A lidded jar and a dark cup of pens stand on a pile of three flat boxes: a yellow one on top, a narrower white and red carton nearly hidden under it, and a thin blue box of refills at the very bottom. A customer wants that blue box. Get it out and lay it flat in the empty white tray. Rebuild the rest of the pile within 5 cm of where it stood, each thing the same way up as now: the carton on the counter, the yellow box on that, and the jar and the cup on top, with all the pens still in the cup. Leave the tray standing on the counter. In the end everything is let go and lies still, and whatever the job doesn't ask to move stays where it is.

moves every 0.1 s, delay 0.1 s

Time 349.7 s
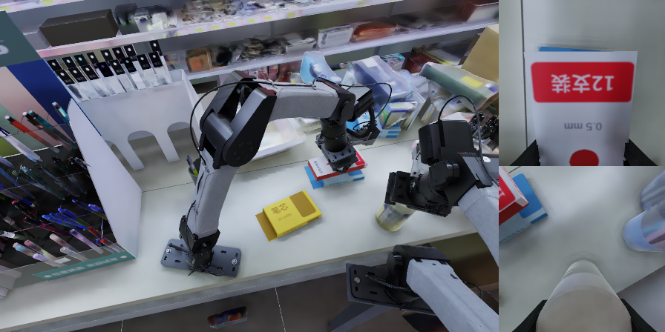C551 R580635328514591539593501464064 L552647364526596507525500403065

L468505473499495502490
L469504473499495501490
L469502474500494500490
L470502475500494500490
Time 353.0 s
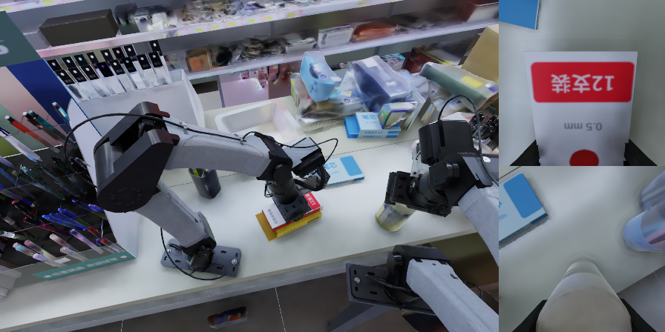C551 R580635328514591539593501464064 L518656334524597509539499408065

hold
L501499500500500499528
L501499500500500499528
L500500500500500500518
hold
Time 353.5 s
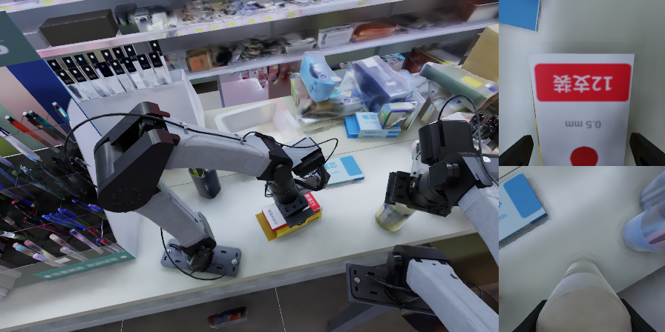C551 R580635328514591539593501464064 L518656334524597510539499408091

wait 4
L500487499
L500475499
L513457509502502498500
L530443521506503495500
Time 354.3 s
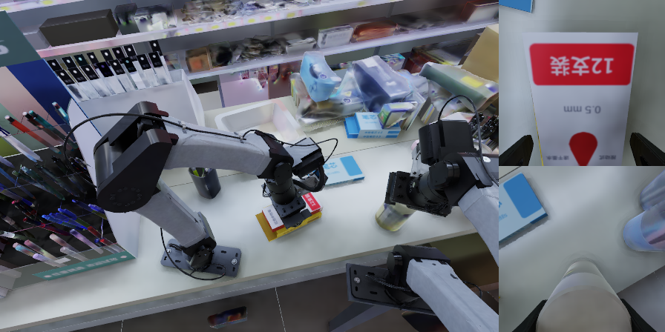C551 R580635328514591539593501464064 L515654333519598507539499408091

L540455529507505495500
L539479532507506498500
L533498531506506502500
L523499523505505502500
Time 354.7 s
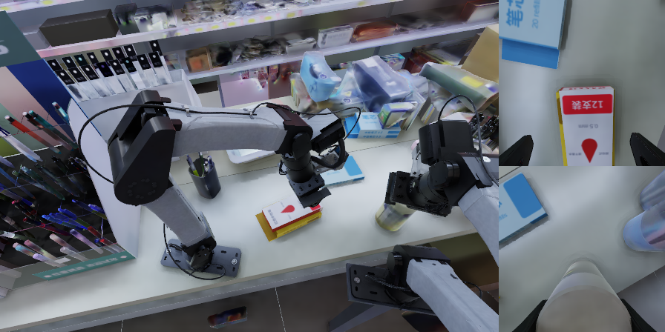C551 R580635328514591539593501464064 L528643341522597511534503406091

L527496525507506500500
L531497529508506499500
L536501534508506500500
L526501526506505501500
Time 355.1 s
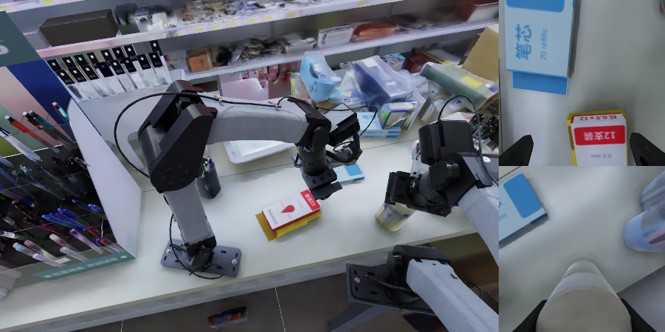C551 R580635328514591539593501464064 L537645348522596514528507404091

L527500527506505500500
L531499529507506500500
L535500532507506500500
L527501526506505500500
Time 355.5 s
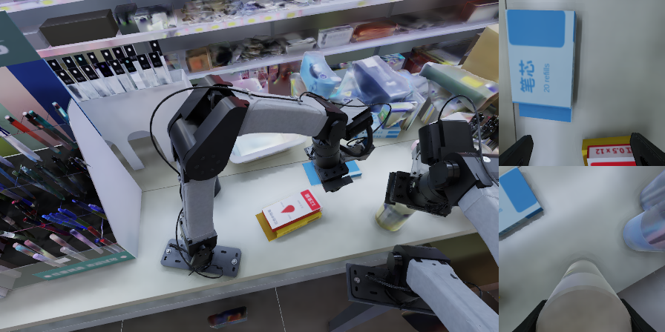C551 R580635328514591539593501464064 L546647355522596517523512403091

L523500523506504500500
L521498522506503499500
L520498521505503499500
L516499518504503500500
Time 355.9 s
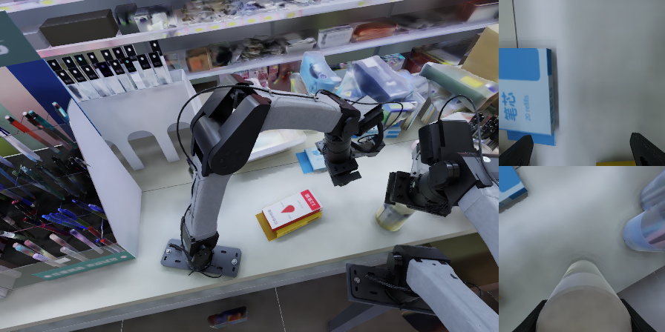C551 R580635328514591539593501464064 L553648360522596519519515403091

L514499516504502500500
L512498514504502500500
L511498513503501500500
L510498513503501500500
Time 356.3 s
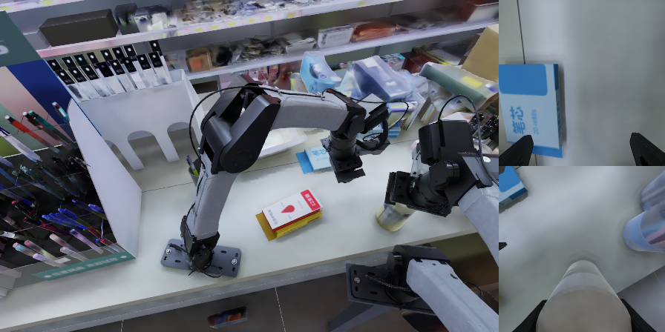C551 R580635328514591539593501464064 L556649363523595521516518403091

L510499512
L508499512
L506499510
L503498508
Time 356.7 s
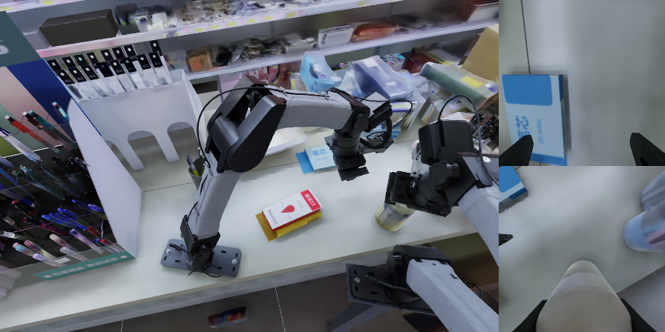C551 R580635328514591539593501464064 L559649365523595522516519403091

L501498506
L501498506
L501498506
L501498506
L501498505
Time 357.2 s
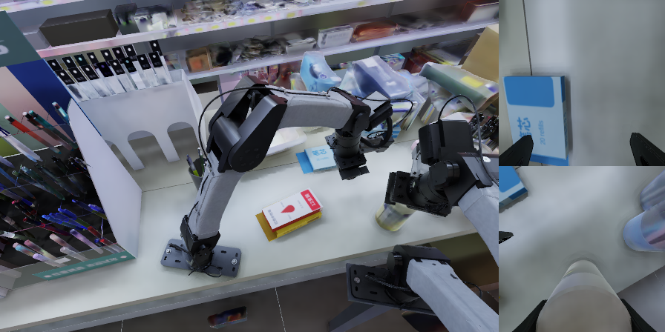C551 R580635328514591539593501464064 L559649366523595522516519403091

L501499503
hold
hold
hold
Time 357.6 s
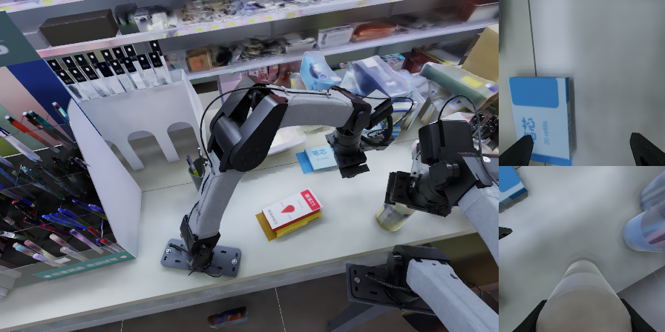C551 R580635328514591539593501464064 L559649366523595523516520403091

hold
L498500511
L496500521
L495501520
L496501517
L498501513
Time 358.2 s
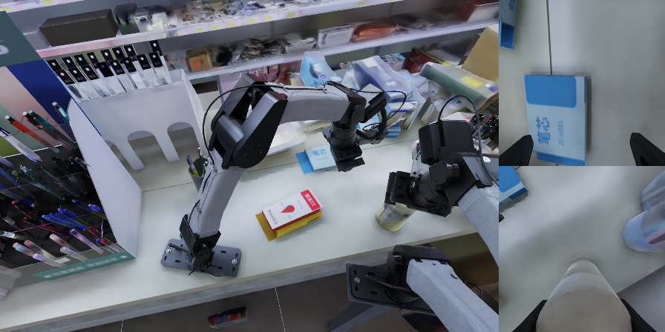C551 R580635328514591539593501464064 L557649373522595524518521404091

L499500513
L498501512
L499501509
L501501506
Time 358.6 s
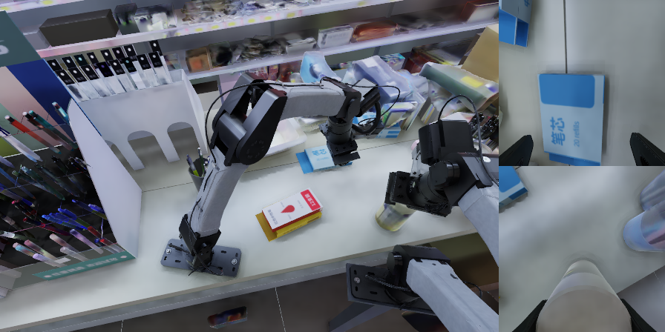C551 R580635328514591539593501464064 L556649378521594525517522404091

L501501505
L501501505
L501501505
L501501503
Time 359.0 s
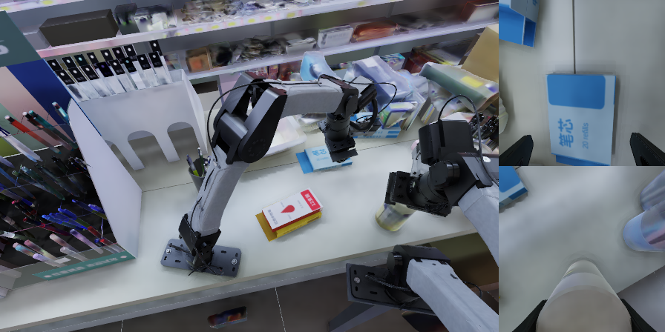C551 R580635328514591539593501464064 L556649382521594525517522404091

hold
L502500497
L503500496
L503500497
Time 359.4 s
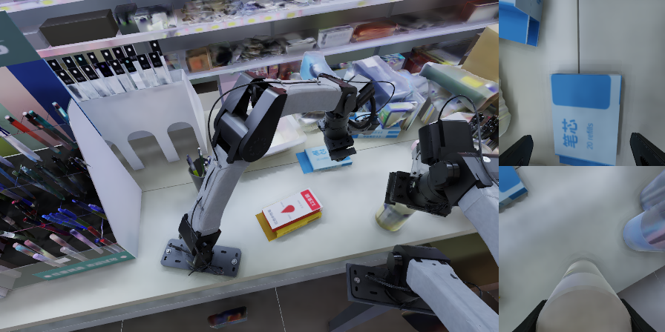C551 R580635328514591539593501464064 L555649382521595525517522404091

L502500497
L502500498
hold
hold
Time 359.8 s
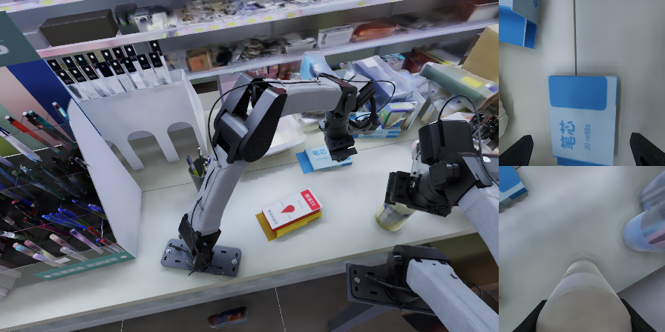C551 R580635328514591539593501464064 L556649382522595523516520403091

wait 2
L500504500
L500506499
L500509499
L500512499
L498514497
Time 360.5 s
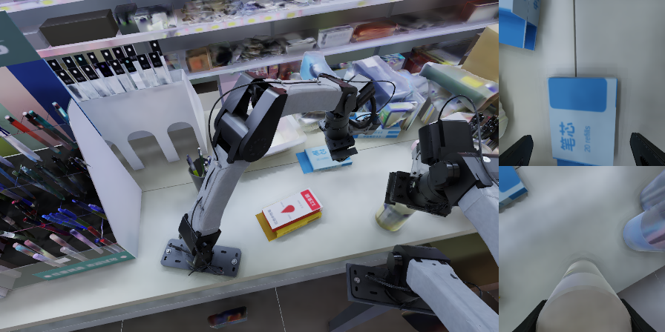C551 R580635328514591539593501464064 L557649382524594524516521404091

L496517496
L495519495
L496519495499501502500
L496519495
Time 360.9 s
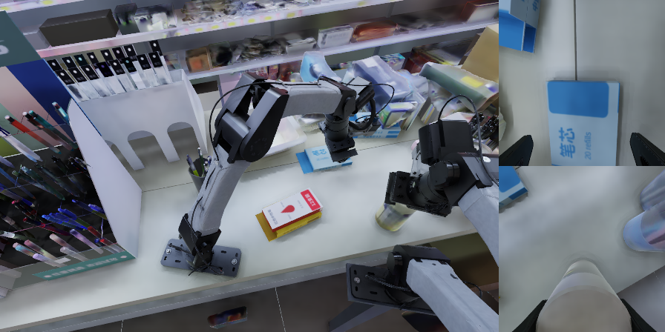C551 R580635328514591539593501464064 L557651382524594524516521404091

L495519495
L495519495
L495519495
L495518495
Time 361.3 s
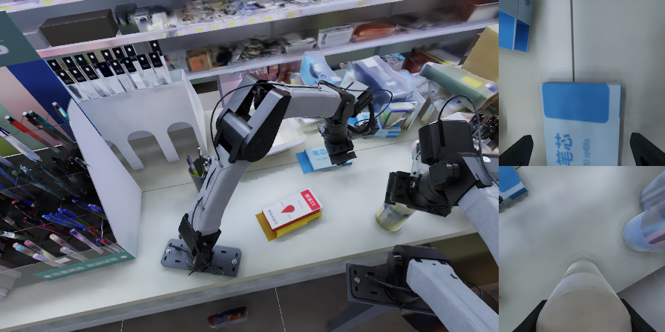C551 R580635328514591539593501464064 L557654382524594524516521404091

L495518495
L495518495
L495516495
L494514496
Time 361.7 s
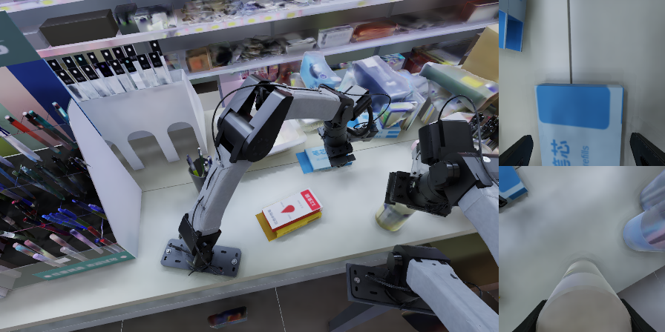C551 R580635328514591539593501464064 L557657382524594524516521403091

L494512499
L494510502
L494510505
L494508508
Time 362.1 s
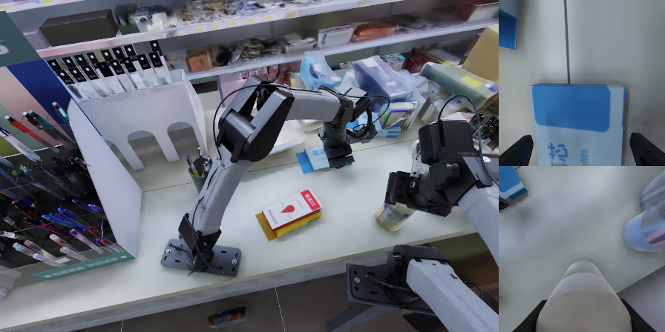C551 R580635328514591539593501464064 L556658383523594523515520403091

L496505508
L498502507496500499500
L500501506493500498500
L500502505490500497500
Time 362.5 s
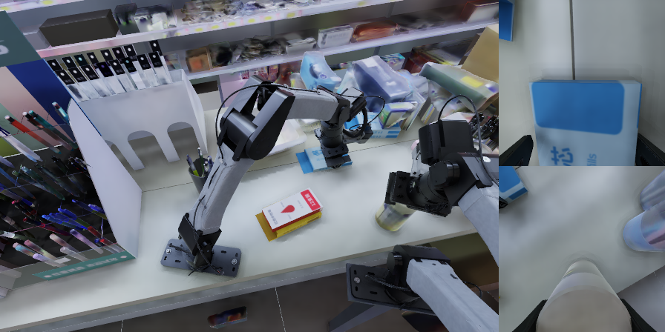C551 R580635328514591539593501464064 L555660385522595521515518403091

L500504504489500497500
L501505502488500497500
L502506501488501496500
L503504500492501497500
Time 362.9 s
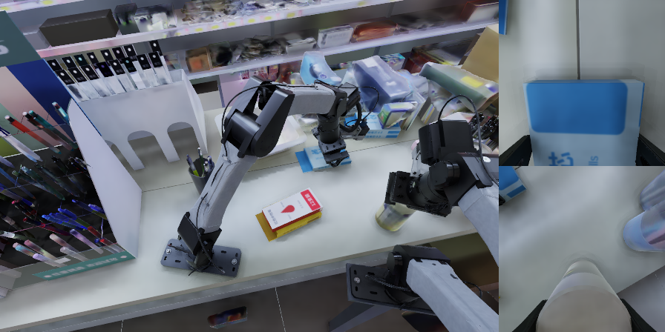C551 R580635328514591539593501464064 L555662386523597507516504401091

L502502499496501497500
L502500499
hold
hold
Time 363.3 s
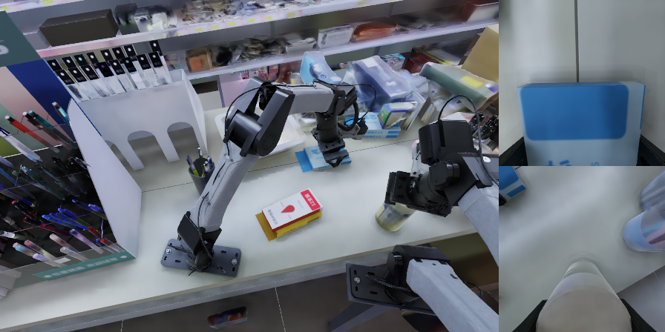C551 R580635328514591539593501464064 L555662386525597504516500401091

hold
L501499500500500499483
L500499500500500500483
L500499500500500500485
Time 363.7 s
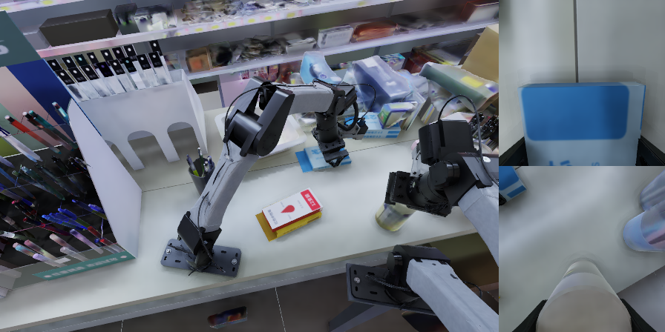C551 R580635328514591539593501464064 L555662386525597504516500401090

L500499500500500500486
L500499500500500500486
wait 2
L504493491
L508487482
L512478471
L516470461
L514451464
L509436473502498498490
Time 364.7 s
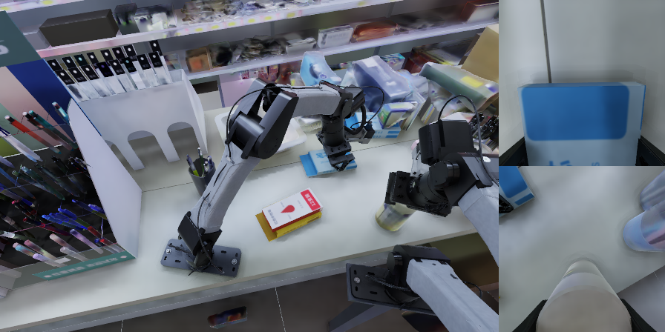C551 R580635328514591539593501464064 L559659376523597500513497401090

L504422491504496496490
L504413503506496494490
L492426512507496494490
L479444518507495494490
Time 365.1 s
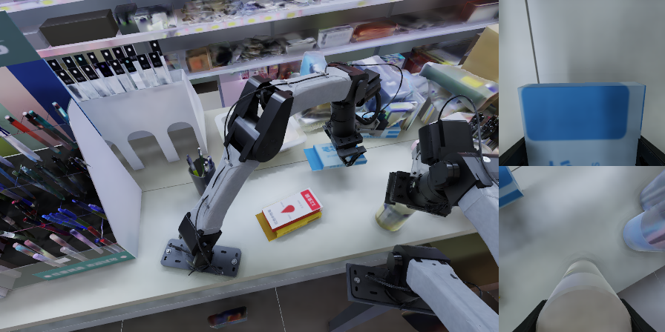C551 R580635328514591539593501464064 L559643373522598499514496401090

L468460522505495497490
L460472523503496499490
L459481520503497499490
L459486517503498499490
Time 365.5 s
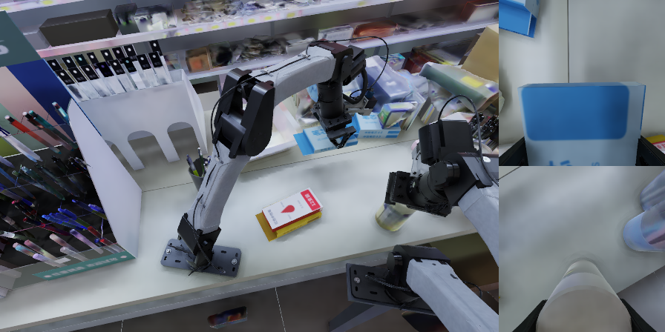C551 R580635328514591539593501464064 L548634382524597503521498402090

L473486510503500499490
L473486511503500498490
L470487512503500498490
L463487516503499498490
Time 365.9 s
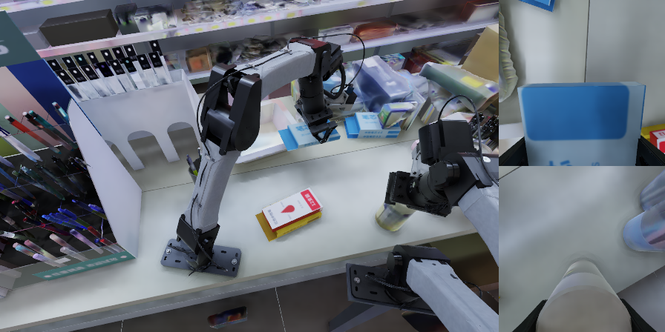C551 R580635328514591539593501464064 L538635387523597503523497403090

L472485513503500498490
L472486512503500498490
L470487512503500499490
L464488514503500499490
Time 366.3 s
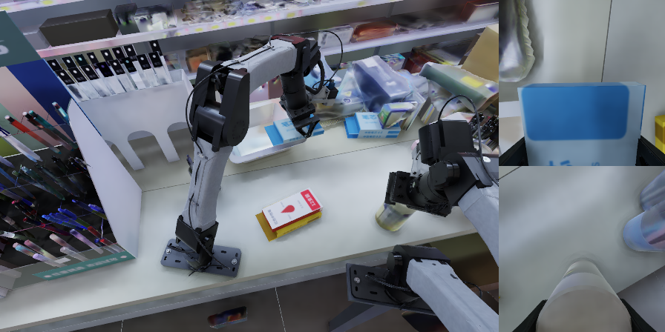C551 R580635328514591539593501464064 L528635393524597503525497403090

L472487510503500499490
L472487510503500499490
L471488511503500499490
L466489513
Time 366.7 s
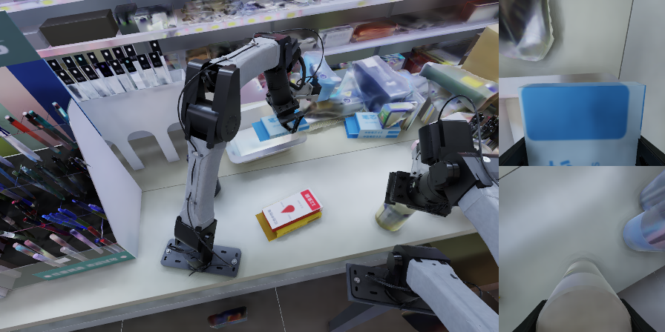C551 R580635328514591539593501464064 L520635399524597505528498404090

L463491515502499499490
L468493513
L475495510502501500490
L482496508
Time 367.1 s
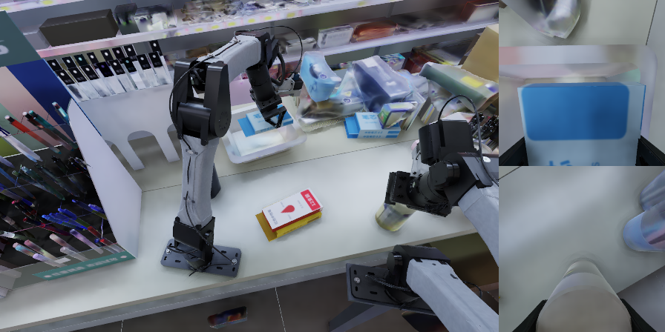C551 R580635328514591539593501464064 L507635406524597507531499405090

L490500506501501500490
L495504506
L499506506
L500509506
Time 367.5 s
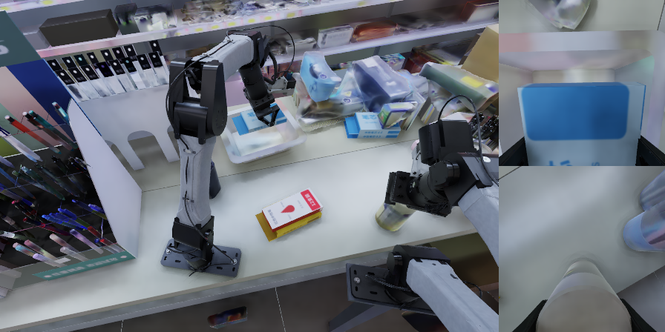C551 R580635328514591539593501464064 L505635408524597507530499405090

L500508508
L500507508
L500507508
L500505508
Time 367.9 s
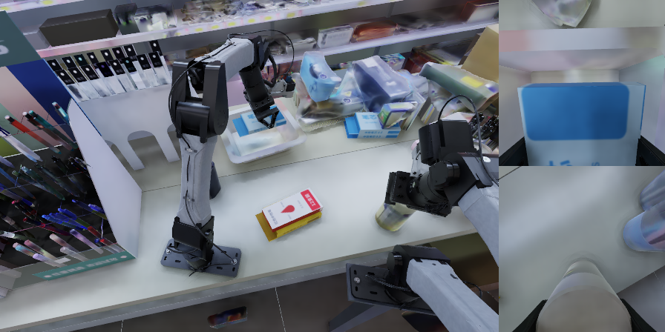C551 R580635328514591539593501464064 L504638409524597506530499405090

L500502506
L500500505
L501498505
L501498504
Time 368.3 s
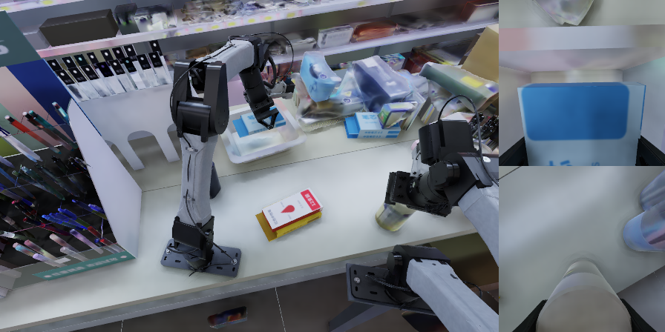C551 R580635328514591539593501464064 L504639410524597506530499405090

L501499504
L501499504
L500499503
L500500502
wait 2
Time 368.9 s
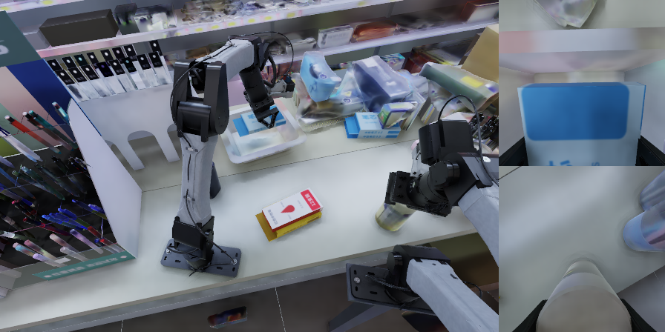C551 R580635328514591539593501464064 L504639411524597507530499405090

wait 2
L499510501
L498520501
L496532497
L493541490495499502490
L495533489495499502490
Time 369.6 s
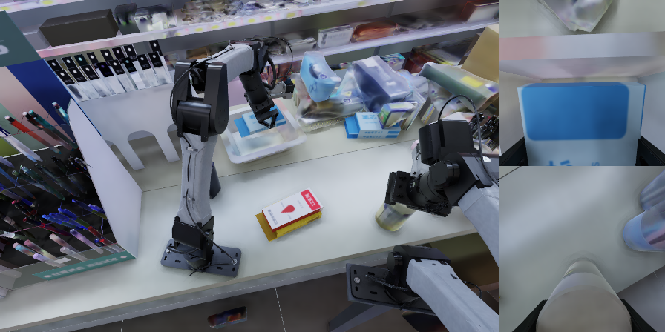C551 R580635328514591539593501464064 L505645414526596512530504405090

L495530488495499502490
L496527490496500501490
L496527490495500502490
L496522489495500502490
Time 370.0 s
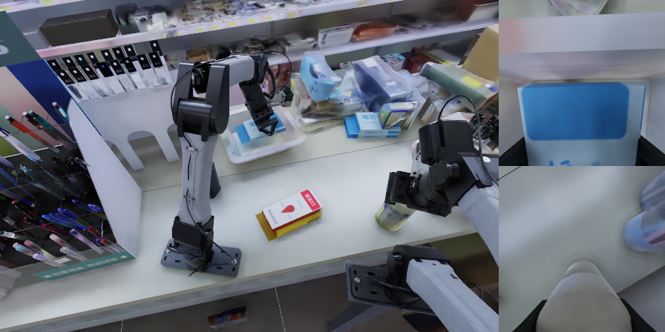C551 R580635328514591539593501464064 L505651414526596511530503405090

L496521489495500502490
L496519490496500501490
L497519490496500501490
L496520489496500501490
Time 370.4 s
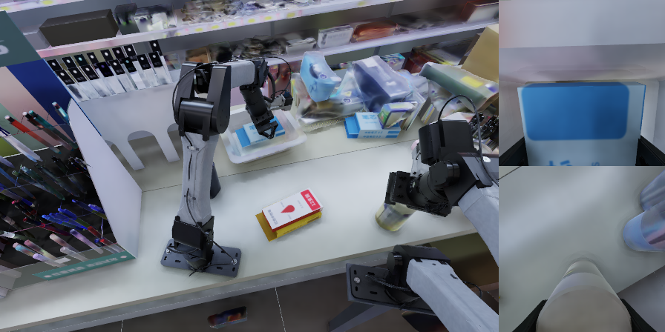C551 R580635328514591539593501464064 L504655414526596511530503405090

L497520488496500502490
L497519488495500502490
L497518488495500502490
L497515489496500501490
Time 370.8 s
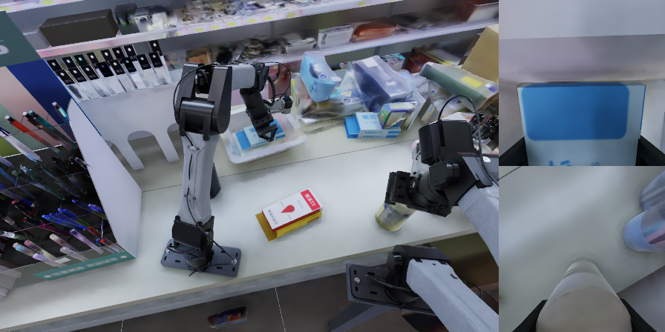C551 R580635328514591539593501464064 L504658414525596510530502405090

L497512489496500501490
L497510489496500501490
L497509489496500501490
L497509489496500501490
L497510489496500501490
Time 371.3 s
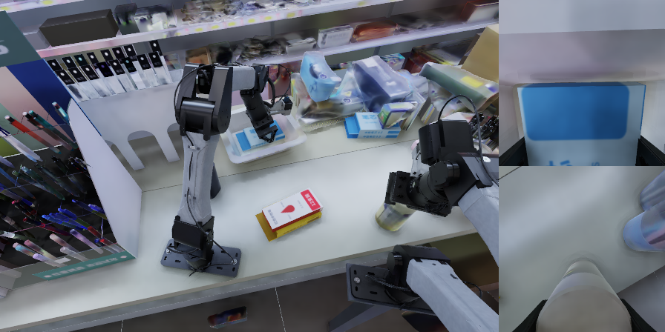C551 R580635328514591539593501464064 L504659413525596510530502405090

L497507492497500501490
L498504495
L499501497
L500501498
